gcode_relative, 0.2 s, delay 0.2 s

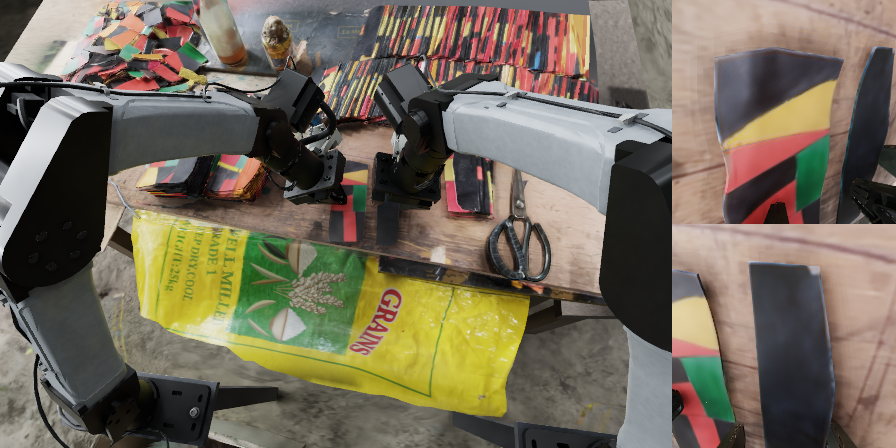R 350 -21 19, -1 25 -97, 2 -97 -25, 47. L 352 60 15, 0 -53 -85, 1 -85 53, 0. Camera 60 0 576, 40 11 -91, 12 -99 -7

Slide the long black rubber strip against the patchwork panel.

T1 G91 G1 X2.1 Y8.7 Z0.1 A0.0 B0.0 C0.0 S46.7
T2 G91 G1 X0.6 Y0.1 Z0.2
